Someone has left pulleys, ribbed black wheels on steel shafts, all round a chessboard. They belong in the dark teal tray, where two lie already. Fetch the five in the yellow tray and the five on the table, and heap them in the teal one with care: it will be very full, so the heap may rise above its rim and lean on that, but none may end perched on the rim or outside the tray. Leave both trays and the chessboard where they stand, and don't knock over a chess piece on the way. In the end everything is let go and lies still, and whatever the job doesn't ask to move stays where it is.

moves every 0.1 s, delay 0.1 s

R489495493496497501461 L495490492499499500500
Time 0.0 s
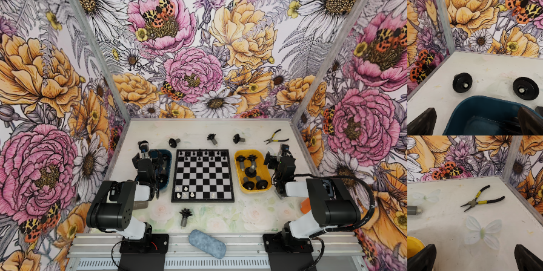C549 R602696388520532592598496480093 L431689382472521594596503528092

R479490485492493501461 L491480485498499499500
R475487482487492502480 L488470477494500498500
R476489483484492503500 L485469472490502497500
R482499487482494503500 L488483475485504496500
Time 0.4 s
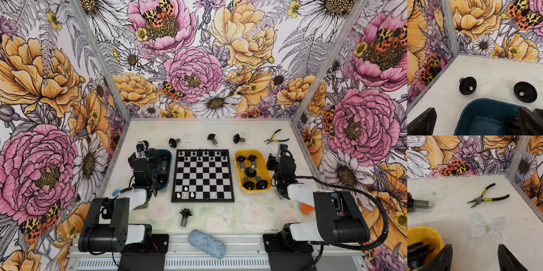C549 R597691383514539591599495487054 L427678376470520593595502530092

R483505486478494504500 L491492474480506494500
R482505483476494504500 L493500470475509492500
R484501486480495504500 L496504473477508492500
R483497485481495504500 L497501469478509491500
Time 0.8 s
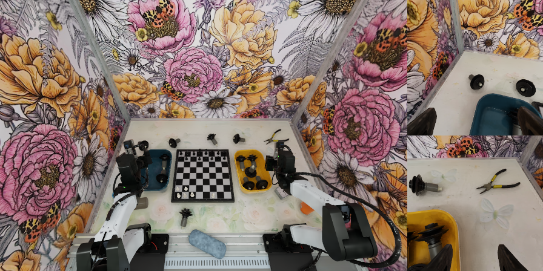C549 R592692380507557582600495495054 L420669369472534590596500529092

R483499483479495504500 L497503466477509489500
R485498485482496503500 L497503469480508491500
R484495484481495503500 L499496467482507489500
R483499481478495503500 L500495464482508487500
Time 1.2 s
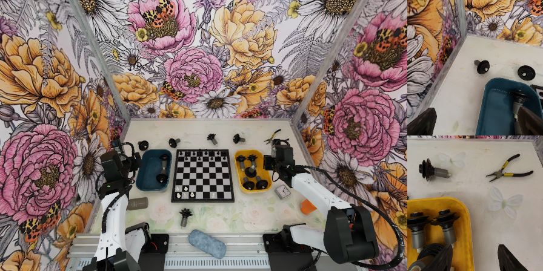C549 R588691377503569572600496500054 L416668361477550583596497528092

R485499484481496502500 L500495468485507488500
R484500482480496502500 L500494467486505487500
R484501479478496501500 L502497465485505484500
R486499482480496501500 L502496468487505485500
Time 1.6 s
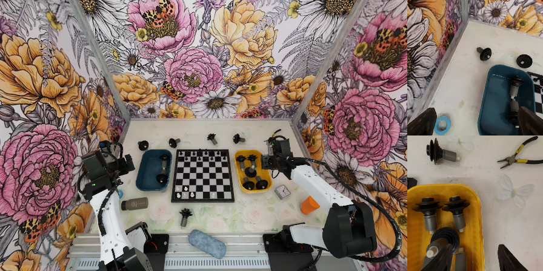C549 R583690374499581559600497507054 L412664352483563576595490529092

R486497482481496501500 L500491466491501488500
R487498480481497501500 L503492466494500490500
R487498480482497501500 L501491467496497491500
R489498482485497501500 L503490474498498493500
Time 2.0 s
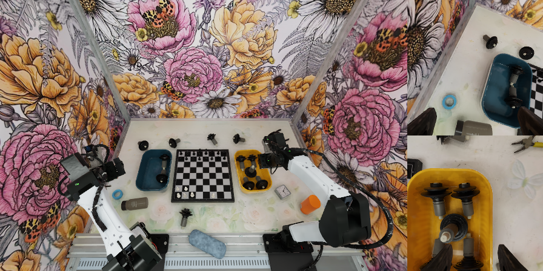C549 R579690371497589545599497512054 L407661342486571569592483537092

R489498481487497500500 L508493485499502495500
R487498482489496500500 L511496493500504496500
R486497483491496500500 L511497498501504497500
R488497485492496500500 L508496500501504498500
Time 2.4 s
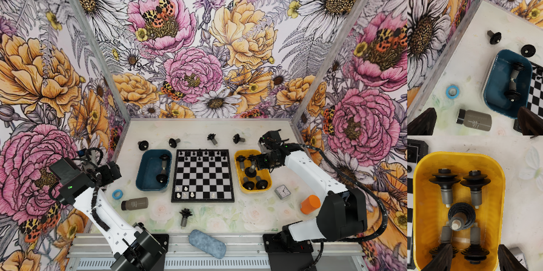C549 R575690367496594535598498517054 L406660336486573566590481540092

R491496488493497500500 L507495500502503498500
R491496490494498500500 L507495500502503499500
R492496490495498500500 L505496500502502499500
R491496490495498500500 L503497500
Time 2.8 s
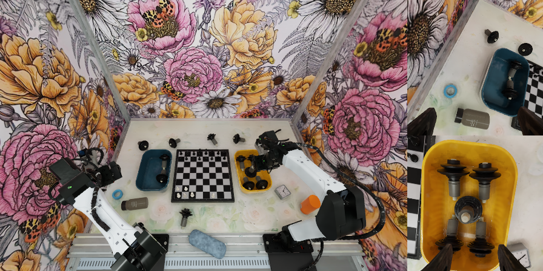C549 R572690364495595530598498521054 L408659336489573567590479538092

R493496491495498500500 L502497500
R495495493496499500500 L501498500
R497496494496500501500
R498496495497501501500
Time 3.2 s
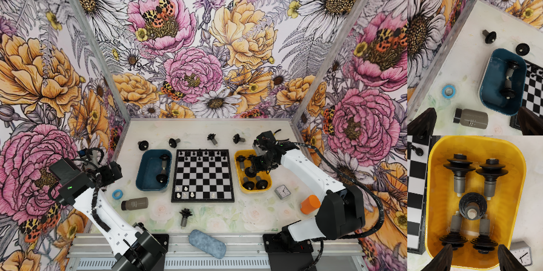C549 R570690362495596528597499524054 L408659336489573568590478537092

R498496496
R499496497
R499496497
R499496497
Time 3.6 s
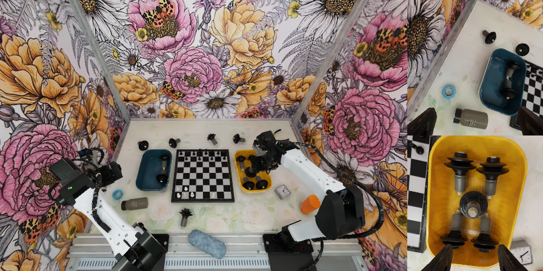C549 R570689362494596527597499524054 L408658336489572568590479537092

R499498498
R500500498
hold
hold
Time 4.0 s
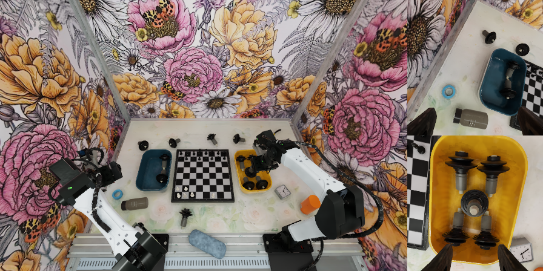C549 R570688361494597525597500523054 L408658336489572568590479537092

hold
hold
R499510507500497500500
R498519514500495500500
R496531520501492500500
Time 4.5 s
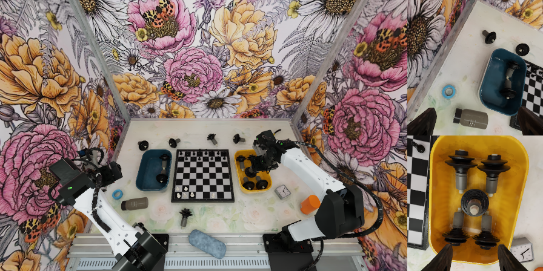C549 R570689362494597524597500523054 L408658336489572568590479537092

R495538524502489500500
R498531518502491500500
R499526516503493500500
R499522513503496500500
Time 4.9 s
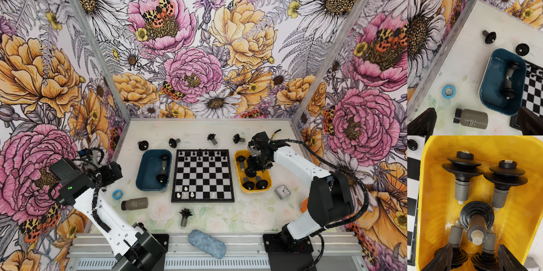C549 R568699367492597522595500530054 L408658336489572568590479537092

R500521510503497500500
R501520506
R502513503
R502508502
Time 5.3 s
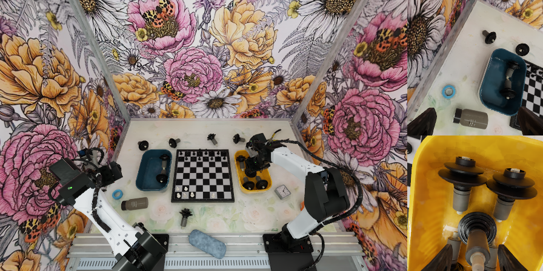C549 R567704370492597524595500532054 L408658336489572568590479537092

R503506501
R503507499
R504507498
R504507498
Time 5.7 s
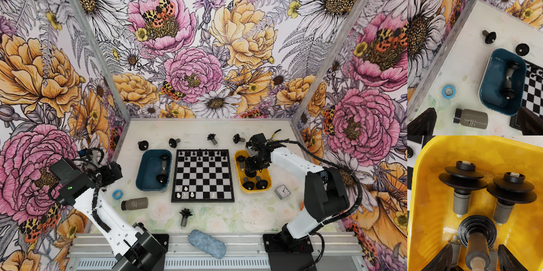C549 R567704371491596525595500532054 L408658336489572568590479537092

R503506498499499500460
R502503500500499500460
R501501501500500500464
R501501500500500500475
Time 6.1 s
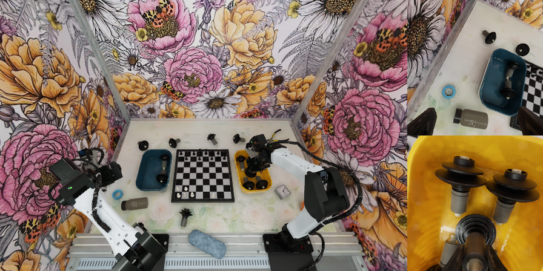C549 R567705370491597525594500534026 L408659336489572568590479537092

R501501500500500500475
R501501500500500500475
R501494499
R500487499
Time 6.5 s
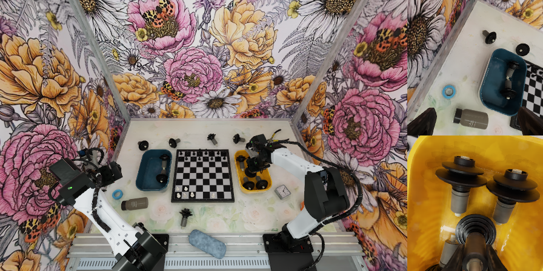C549 R567705370491597524594500534026 L408659336489572568590479537092

R499475497
R498464496500499500490
R494448497501498500490
R491436499503497501490
R492446498503497501490
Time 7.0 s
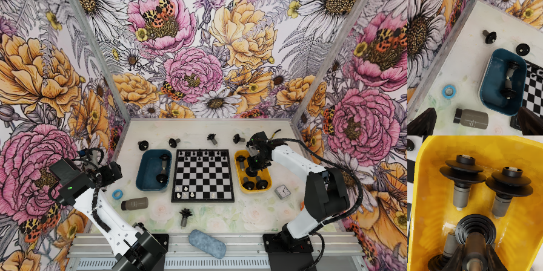C549 R567698370492597522594500534026 L408659336489572568590479537092

R495463495502498500490
R497480491
R498486493
R497484497
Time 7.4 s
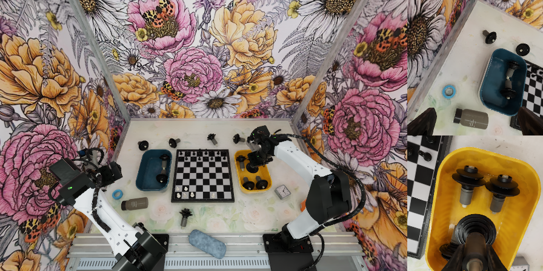C549 R567692369491597522594500535026 L408659336489572568590479537092

R497484499503499501490
R497484501504499501490
R498486502504500501490
R498491502
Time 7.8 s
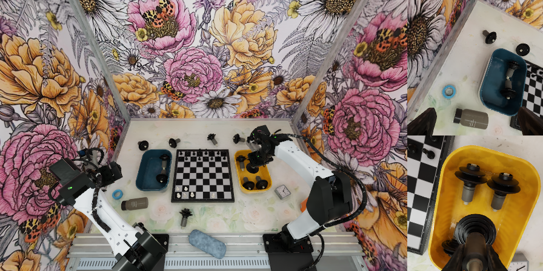C549 R566690368491597523593500536026 L408659336489572568590479537092

R499497501
hold
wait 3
R488493500500497500490
R477484499500493500490
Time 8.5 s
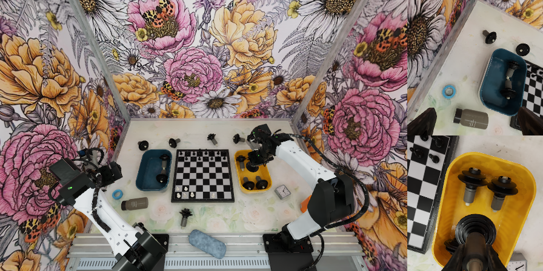C549 R565688369490597524593500536026 L408659336489572568590479537092

R464480498501489501490
R460485497500488501490
R462494495498488500490
R461499495498489500490
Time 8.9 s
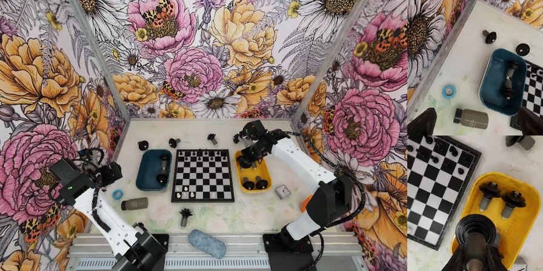C549 R554679369486595528588499547026 L408659336489572568590479537092

R460498496500489501490
R457497497501488502490
R470499500501492502490
R469500501501492503490
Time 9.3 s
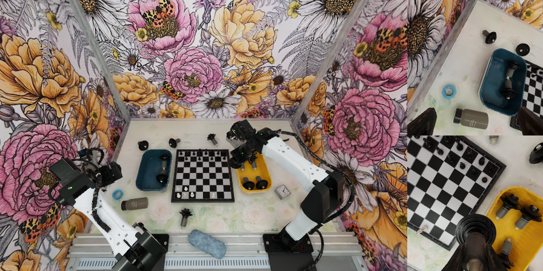C549 R541677366481594527581500559026 L408659336489572568590479537092

R465501501502491504490
R456499503505489505490
R463500503504491505490
R461500504505491506490
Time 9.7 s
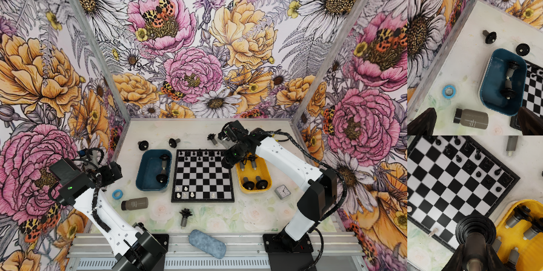C549 R531676365476593527576500566026 L408659336489573568590479537092

R458499506505491507490
R451498507507489508490
R459499507506491507490
R458499506506491508490
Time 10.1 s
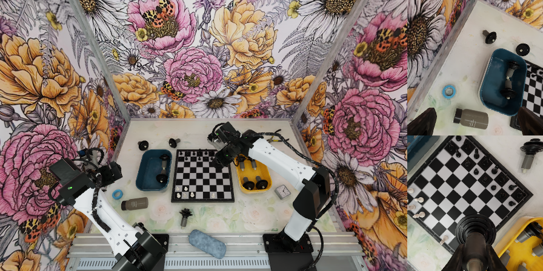C549 R520675364470591528569501572026 L408659336489573568590479537092

R456498507506492508490
R448497508507490509490
R458498507506492508490
R457498506506492509490
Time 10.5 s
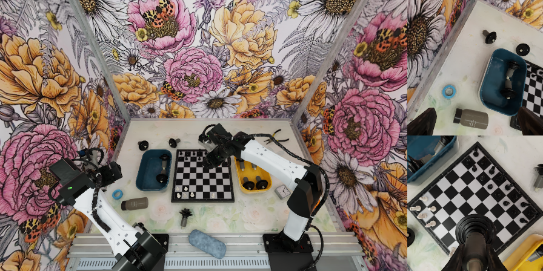C549 R509675363463588529563501578026 L408659336489573568590479537092

R455498506506492509490
R447497507507491511490
R456498507506493509490
R455498505506492510490
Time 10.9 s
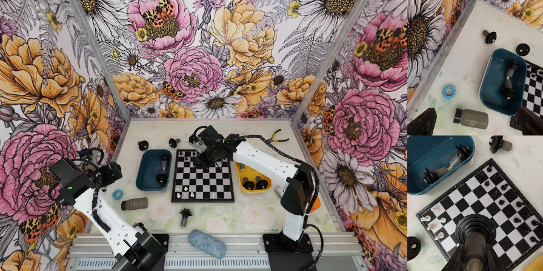C549 R498675363457585529557501582026 L408659336489573568590479537092

R453496506507492510490
R445495507508492512490
R455495506507493510490
R454497504506493511490
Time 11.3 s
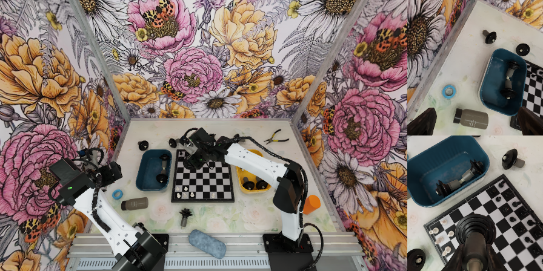C549 R487676362450582529552501586026 L408659336489573568590479537092

R453496505506493511490
R444494506507492513490
R455495506506494511490
R454497503506493511490
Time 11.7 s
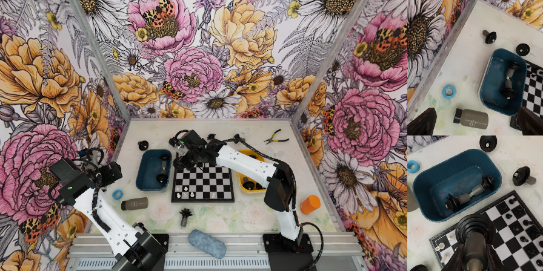C549 R474677362443577528546501589026 L408659336489573568590479537092

R452496504506493512490
R444495506507493514490
R455495505506494512490
R455498502506494511490
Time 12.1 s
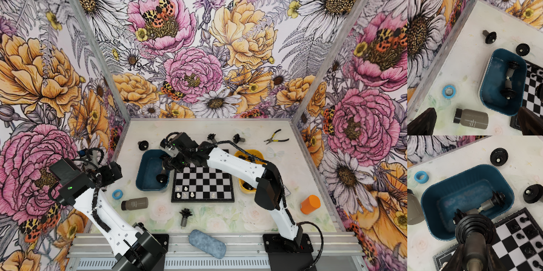C549 R462679361437573527541502591026 L408659336489573568590479537092

R453499503506494511490
R445499504507493513490
R457500503506494511490
R460508501504495509490
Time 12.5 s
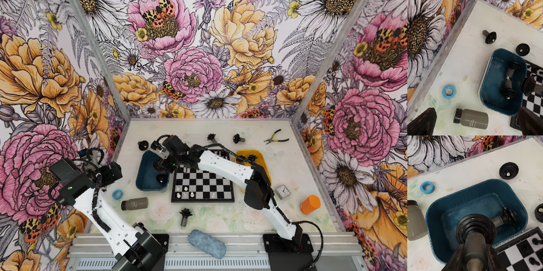C549 R452680361432569527537501593026 L408659336489573568590479537092

R461512502504495509490
R454514504505495510490
R460526502504495509490
R466532501503496507490
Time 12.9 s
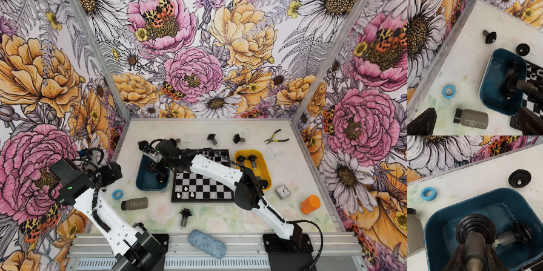C549 R441688360429566525534501594026 L408659336489573568590479537092

R474530501503497507490
R477520504504497508490
R480512505504498509490
R483511505504498508490
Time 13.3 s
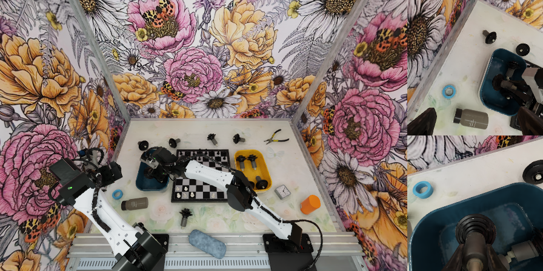C549 R438698360429566524532501595026 L408659336489573568590479537092

R485514503503498507490
R487519502503498506490
R489522501502498504490
R491519503502498504490
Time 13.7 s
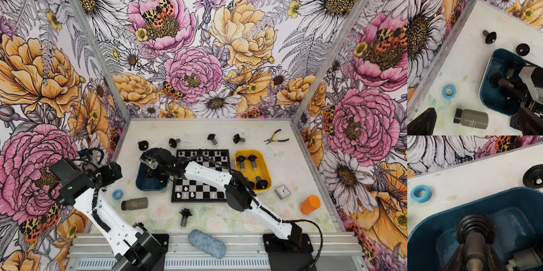C549 R436700360427564525532500595026 L408659336489573568590479537092

R492514505502499505490
R493511507502499505490
R494510509502500505490
R493508508502499505490
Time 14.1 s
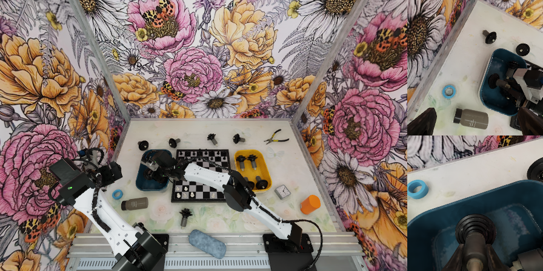C549 R436703360427564524532500595026 L408659336489573568590479537092

R493508506502499505490
R494509505502499504490
R494508505502499504490
R494508505502499504490
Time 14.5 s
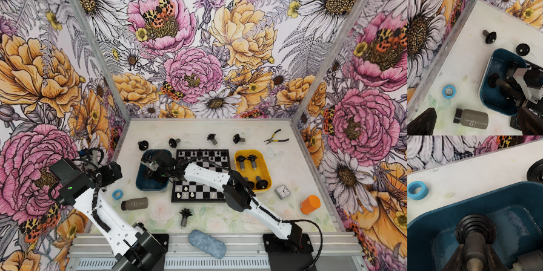C549 R436703361427564525532500595026 L408659336489573568590479537092

R494508505502499504490
R495507505502499504490
R496503505501499503490
R497498505501500503490
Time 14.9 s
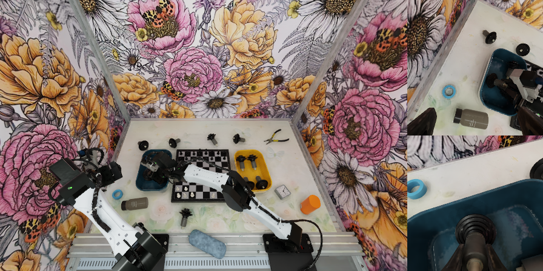C549 R435706361425562524531500595026 L408659336489573568590479537092

R498497503501500502514
R499497502501500501513
R499497501500500501512
hold
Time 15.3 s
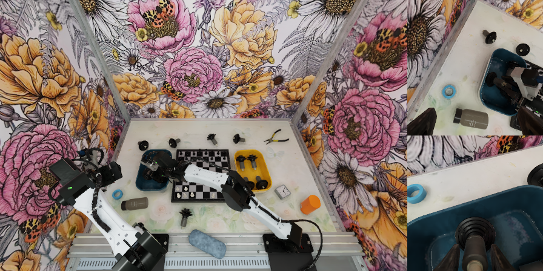C549 R433705362423559525531500595038 L408659336489573568590479537092

R502502499
R503502499
R503502499
R503502499
R502502499
R502502499
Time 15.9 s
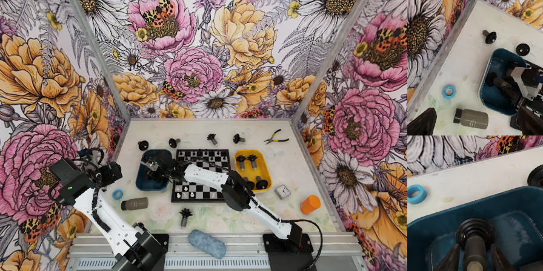C549 R434705362424560525531500595038 L408659336489573568590479537092

hold
hold
hold
hold
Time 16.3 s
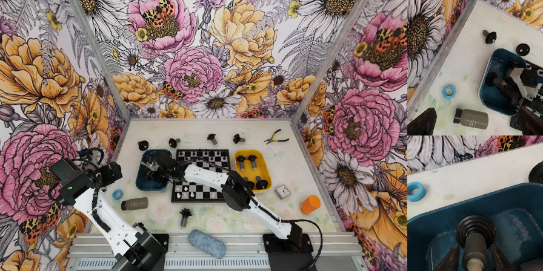C549 R434706362424561524531500595038 L408659336489573568590479537092

R499498500
R499498500
R499498500
R499498500
R499498500
R499498500
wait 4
R506492498
R512483496
R525469493500501500500
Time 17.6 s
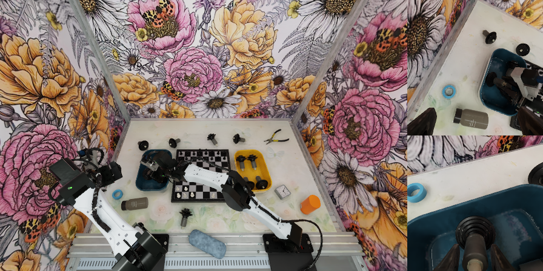C549 R435706361425561524531500595038 L408659336489573568590479537092

R533449492
R542431495502503504500
R547425499502505506500
R549442501500506505505
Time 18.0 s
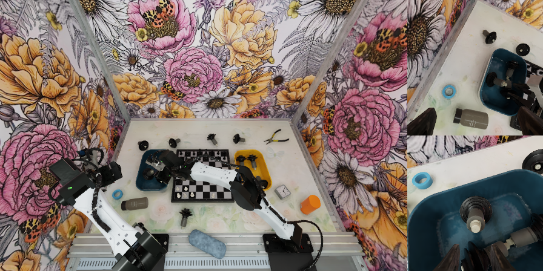C549 R446698358428565524532501595038 L408659336489573568590479537092

R547463502498507503505
R545480502497506501500
R545492501495507500500
R547493501495507500500
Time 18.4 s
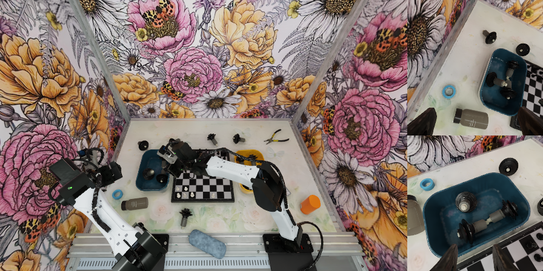C549 R461685360429564528539503592042 L408659336489573568590479537092

R547490501495508501500
R532487501497506503500
R532488501497506503500
R535492500496506502500
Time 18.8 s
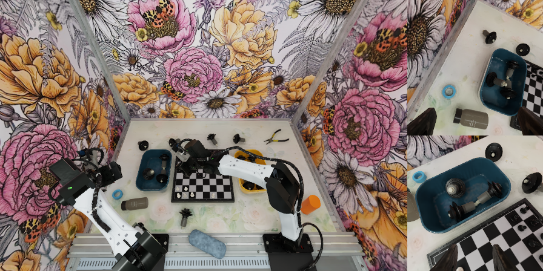C549 R475683362432566530547508588042 L408659336489573568590479537092

R545497499495508500500
R534495500496506501500
R535495499496507501500
R537498498495507500500
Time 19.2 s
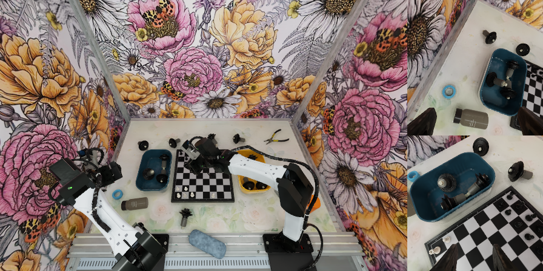C549 R485682363434567533553511584042 L408659336489573568590479537092

R547503497493509499500
R536501498495507500500
R537501497495507500500
R539504496494508499500
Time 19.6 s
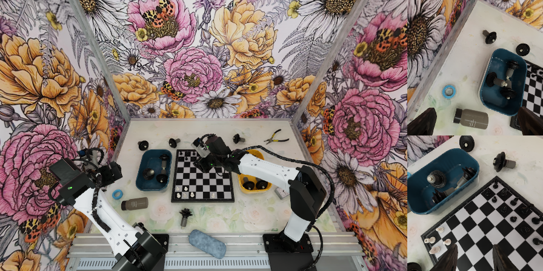C549 R496682365437569535560515579042 L408659336489573568590479537092

R547507496493510499500
R537506496494508499500
R536506496494508499500
R538508495493508499500
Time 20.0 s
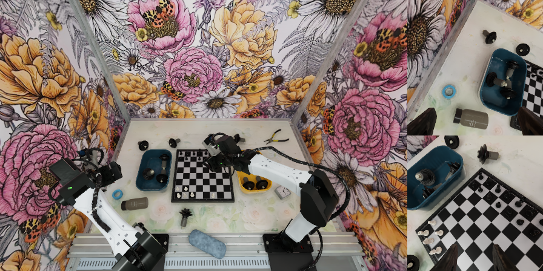C549 R507681366440570538567518572042 L408659336489573568590479537092

R548512495492510499500
R538510494494508499500
R536510494494509499500
R536511494493509499500
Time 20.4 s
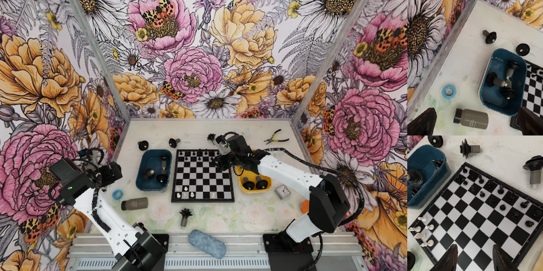C549 R519682368444572541574521564042 L408659336489573568590479537092

R546515495492512499500
R537513495493509499500
R535515493494509499500
R536517492493510500500
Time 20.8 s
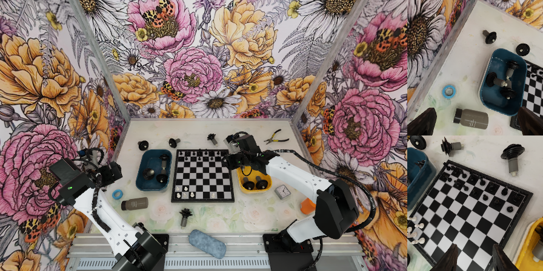C549 R530684369449574544581524554042 L408659336489573568590479537092

R545521493492512500500
R534516494494510500500
R531517494495509500500
R533520493496509500500
